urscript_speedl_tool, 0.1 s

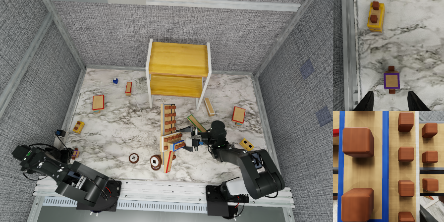R 71 821 304, -100 9 4, -1 -52 86, 63. L -452 874 255, 3 86 51, 99 3 -12, 45. Camera 981, 2 88 48, 100 -2 0

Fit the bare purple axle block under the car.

speedl(in_tool([0.000, 0.000, 0.000, 0.00, 0.00, 0.00]), a=5) # right
rq_move(194) # right
speedl(in_tool([0.001, 0.003, 0.008, -0.01, 0.01, -0.03]), a=5) # left
rq_move(129) # left
